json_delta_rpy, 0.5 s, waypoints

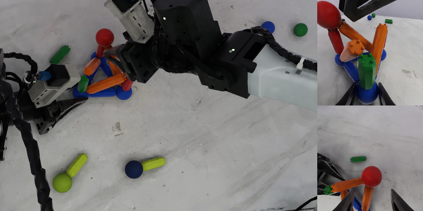R 354 56 111, 48 51 -72, 72 -69 -1, 55. L 298 124 25, 34 -91 -24, -94 -35 1, 33. Camera 3 201 728, 34 -30 -89, -11 -95 27

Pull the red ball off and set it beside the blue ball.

{"right": {"position": {"x": 7.7, "y": 8.8, "z": 16.4}, "rotation": {"roll": 2.3, "pitch": -3.3, "yaw": -0.9}}, "left": {"position": {"x": 3.8, "y": 2.9, "z": -0.8}, "rotation": {"roll": 0.7, "pitch": -0.1, "yaw": 1.7}, "grip": 0.00}}
